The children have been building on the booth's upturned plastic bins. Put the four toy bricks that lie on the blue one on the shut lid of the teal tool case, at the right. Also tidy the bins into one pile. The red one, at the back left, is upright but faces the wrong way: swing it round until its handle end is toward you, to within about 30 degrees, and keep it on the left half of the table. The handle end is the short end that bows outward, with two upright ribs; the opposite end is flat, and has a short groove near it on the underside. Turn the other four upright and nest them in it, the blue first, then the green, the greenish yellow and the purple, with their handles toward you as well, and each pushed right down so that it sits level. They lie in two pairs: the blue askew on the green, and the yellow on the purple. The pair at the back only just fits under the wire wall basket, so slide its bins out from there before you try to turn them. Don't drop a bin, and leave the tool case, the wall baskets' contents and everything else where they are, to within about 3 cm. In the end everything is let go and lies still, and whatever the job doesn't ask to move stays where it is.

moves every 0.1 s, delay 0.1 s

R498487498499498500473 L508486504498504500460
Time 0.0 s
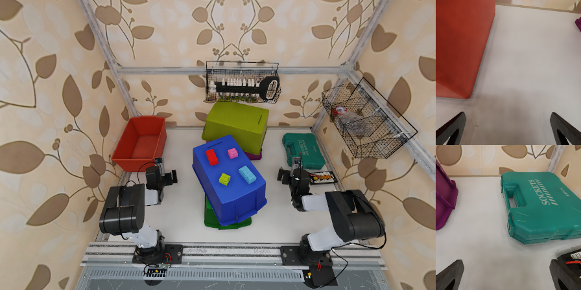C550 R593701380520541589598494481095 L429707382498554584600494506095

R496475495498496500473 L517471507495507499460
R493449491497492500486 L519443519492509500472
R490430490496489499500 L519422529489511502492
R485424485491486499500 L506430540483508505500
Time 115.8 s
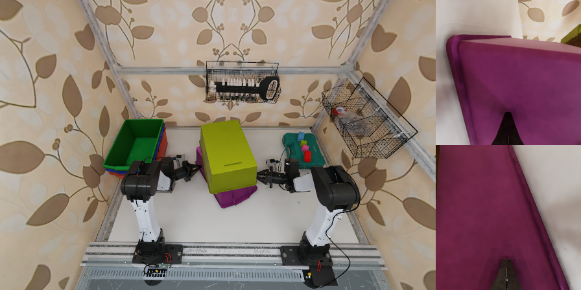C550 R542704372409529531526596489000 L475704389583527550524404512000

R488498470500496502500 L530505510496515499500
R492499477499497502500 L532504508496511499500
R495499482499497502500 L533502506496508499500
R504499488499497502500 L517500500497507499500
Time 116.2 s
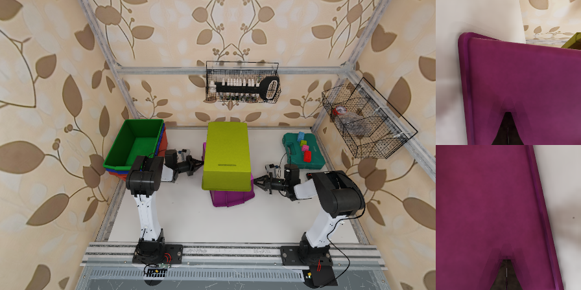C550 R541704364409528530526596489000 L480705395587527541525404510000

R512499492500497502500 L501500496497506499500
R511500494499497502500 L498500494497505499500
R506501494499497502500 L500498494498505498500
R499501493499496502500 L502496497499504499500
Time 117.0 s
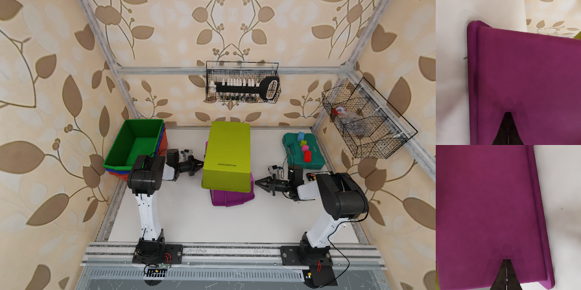C550 R544703362409528530526596490000 L482706394589528536525404513000

R499501498 L502496501
L501497500
R499502500 L501498500
R500502500
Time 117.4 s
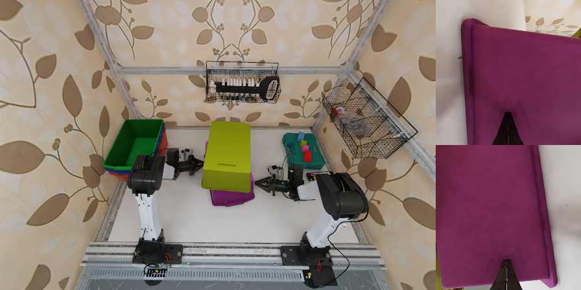C550 R544703361408526528524596490000 L482705394590527534525404512000

R500502500
R500502500
hold
hold
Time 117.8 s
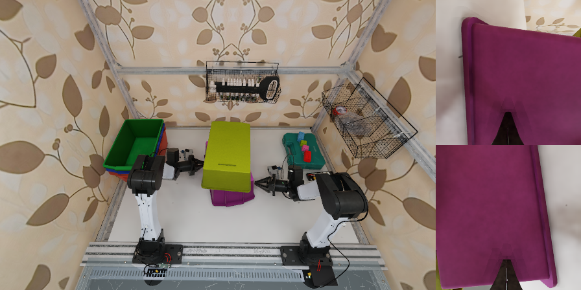C550 R544703361408526528524596490000 L482705394590527534525404512000

hold
hold
R511496498500501500540 L490494496501499500500
R522492496501503501540 L480490492501498500500
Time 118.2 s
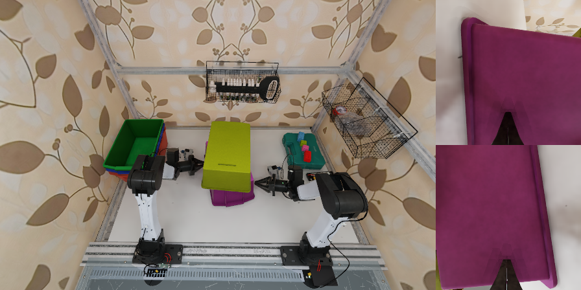C550 R544703361408526528524597490007 L482705394590527534525404512000

R529473509503513506540 L477469487501493499500
R530455522506521511540 L478451483501488498500
R511442538509528514540 L491436482501493497500
R497434552512534516529 L499432487500498497500
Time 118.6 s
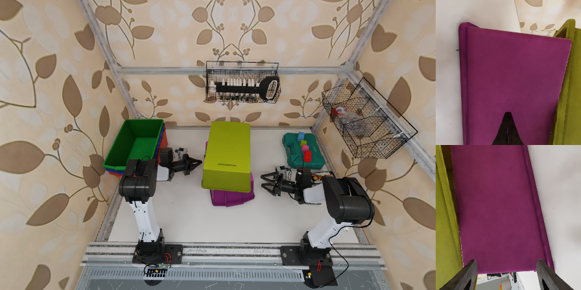C550 R551698363411521540517598486073 L476695390588525540523403510000

R486435553513535516513 L504445489497508497500
R484437549513535517505 L508456489494516498500
R491450540509530516500 L508471488493518498500
R497459534507526515500 L507481484493517499500
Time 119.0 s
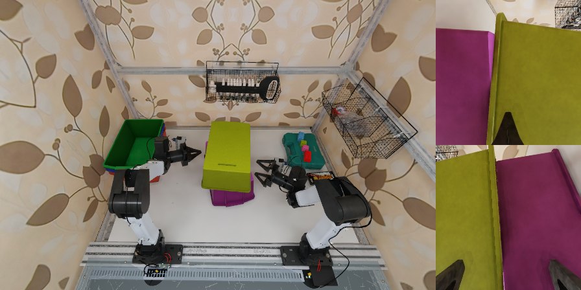C550 R543684374421507561502600492093 L478673390591521535521402503000

R505471527505520510500 L503497483492511499500
R509480520504515507500 L501506486492507499500
R510485514504510504500 L500510491493503499500
R508487511504507503500 L499508495495502499500
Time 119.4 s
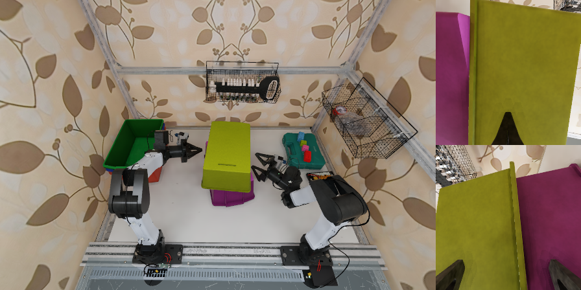C550 R542679379431499572493600494093 L479668387595521524521402504000

R506488509504506502500 L499506498497501499500
R505489508504505501500 L498506499
R504490507504504501500 L498505500
R502493504503502500500 L498505500
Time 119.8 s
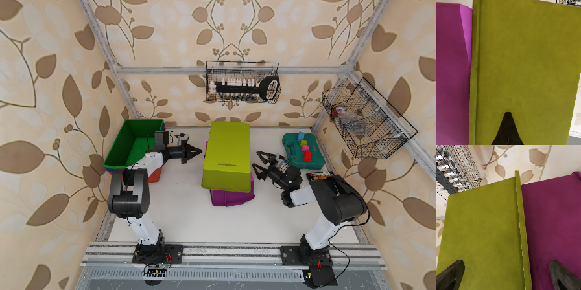C550 R543677381434497575491600497093 L479669386595521522521402505000

R501496502 L499503500
hold
hold
hold
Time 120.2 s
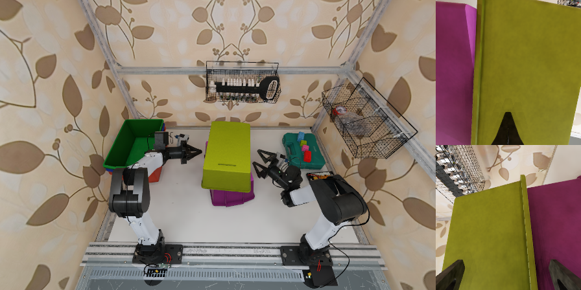C550 R543676382436495576491600498093 L479670386595521522520402506000

R492500500 L507502499
R485499501 L515502498
R483500501 L520503497
R487502502 L522504497
R495506502 L522502499
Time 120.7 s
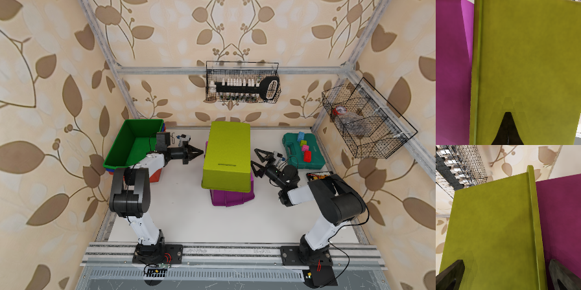C550 R539673382435493575490600501093 L482670385596521521520402506000

R499506502 L520499501500497501500
R505503500497501498500 L521499501500497501500
R511500499497500497500 L524499499500497501500
R514490498498500497500 L523499498
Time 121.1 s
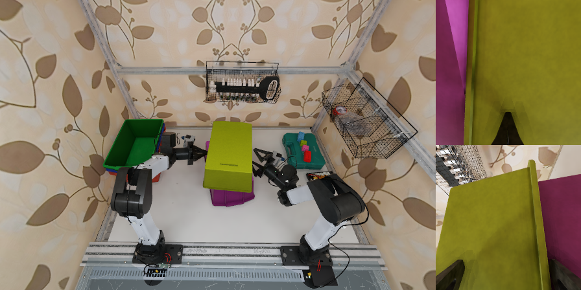C550 R539674382435494576491600500093 L487671385595521521520402507000

R514479497 L520498498
R505472496 L513497499
R497466496500497499500 L507498500
R490455498502497500500 L501499500
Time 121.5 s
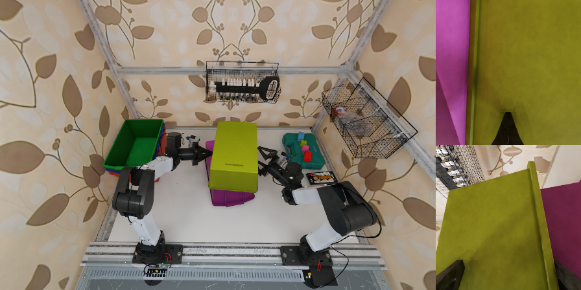C550 R544671383438499578494600496094 L492671385595522521520402507000

R485448498503497501500 L498499500
R479446498503497501500 L495501499
R476449497502497502500 L493502499
R477456497501498502500 L494502497
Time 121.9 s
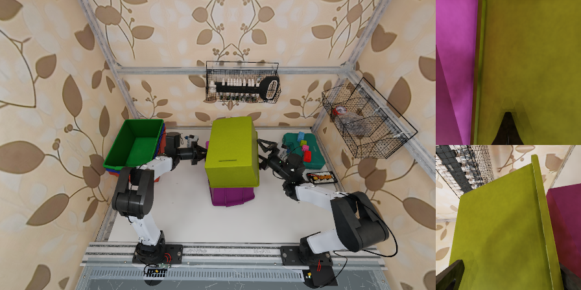C550 R540658384437498578494600498094 L491671386595522523520402507000

R479463497500498503500 L496503495
R486477497499498503500 L501502493
R492488496 L504501492501503500500
R496495496 L506500491500503499500
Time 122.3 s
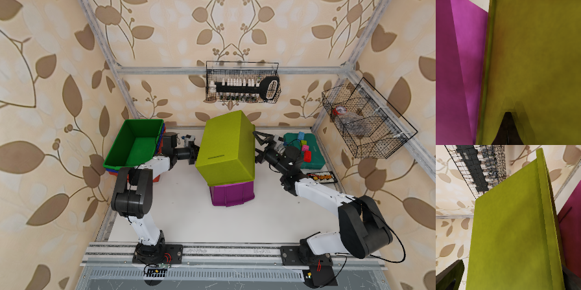C550 R535648385436495577493600500094 L487672387594522526521403508000

R497495495 L507500491500503499500
R496494495 L507500491500503499500
R496493495 L506499492500503499500
R497492495 L506498494
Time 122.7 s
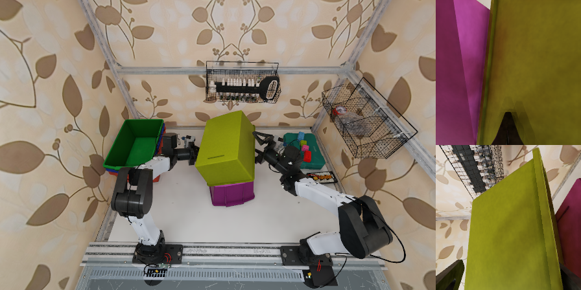C550 R535648385436497577493600498094 L487673386594522525521403508000

R498492496 L506496495
R499493498 L505496496
R499496499 L504496497
R499498500 L503495497
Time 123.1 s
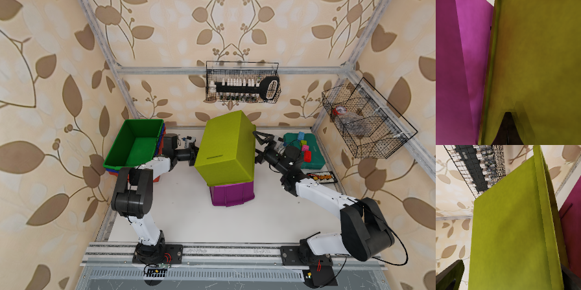C550 R534647384436496577491600498094 L488673386594523524521403509000

L503495498
L502495499
L501495499
L500495500
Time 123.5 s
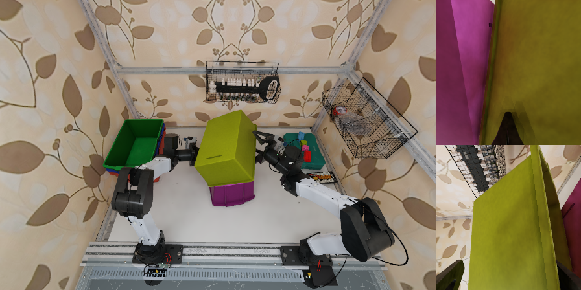C550 R534646384436495577491600498094 L489673385595522523521403508000

L499495500
L499495500
L499496500
L500496500
L500496500
L500496500
L500496500
L500497500
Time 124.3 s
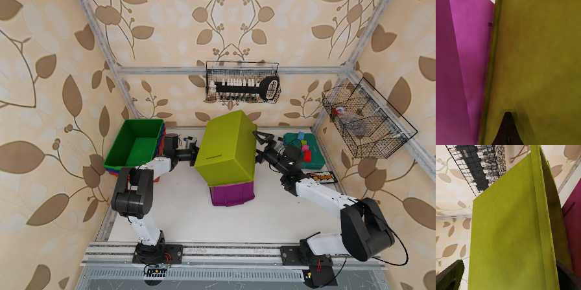C550 R534646383435495576491600498094 L489673385595522523521403509000

L499498501
hold
hold
hold
R499500501501501504460
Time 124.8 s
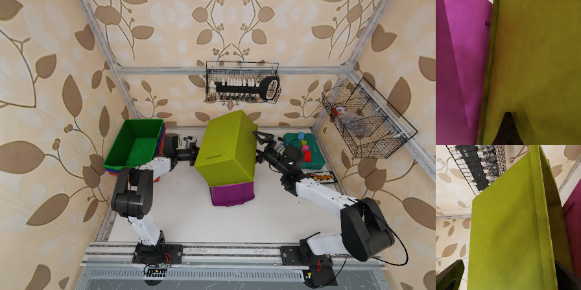C550 R534646383435495576491600499094 L489672385595522523520402508000

R498498501501501508460
R498496501501501512460
R499498501500501515460 L499502502
R497497501499501516460 L499502502
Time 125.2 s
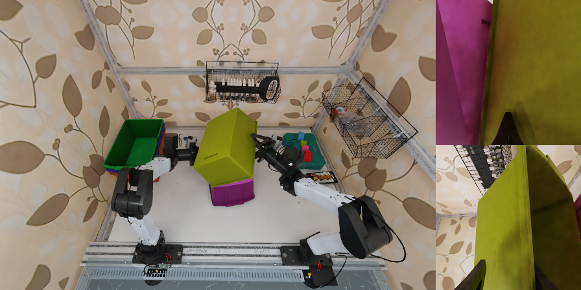C550 R532644383435489575485599501036 L489671384595521521520402507000

R497493502500502516473 L498503503
R493497505497503510485 L485502501500498502500
R488508510493504506492 L472500499500497503500
R482501510492503501492 L459491496507499509500
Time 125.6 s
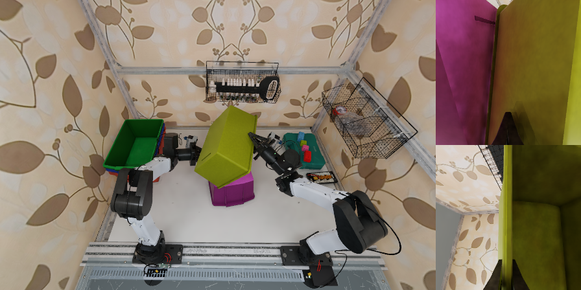C550 R529636382437474573469595508009 L489670383596520520519402505000

R478497510492503497492 L449481497514499515500
R488491505492495483492 L453476496522501523500
R499485499494488470492 L461477491525503528500
R498486490498478459493 L467477488528505531500
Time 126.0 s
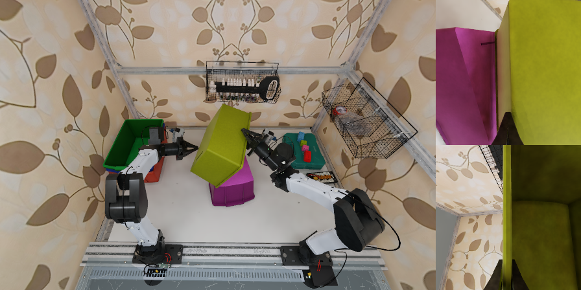C550 R522632384433481572475597503008 L474661386592528529533406488000

R497488483501472454493 L468480489529505534500
R487489474507466455493 L463488492527503535500
R479490467511460456493 L460492496527501536500
R474499462515457457493 L459491497527500536500
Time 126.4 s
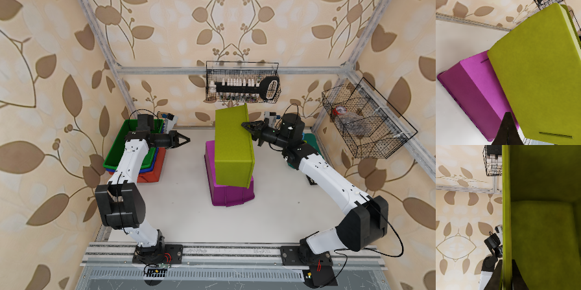C550 R521624384417514554519598504008 L466647385583541537555431453000

R475507459516456458493 L459487498528500536500
R479517454520455461493 L460485500528500535500
R484521449523454464493 L461485501527500533500
R492528446526453468493 L467492502520500528500
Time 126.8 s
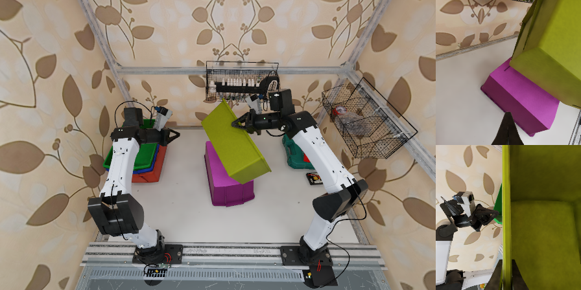C550 R512621378413542525549579536008 L457638385570549553570471435000

R497530446529453471493 L473498503514499522500
R504536450532453475493 L480505503506498515500
R510540455534453478493 L485510502501497510500
R518545464536453482493 L488511502498497506500
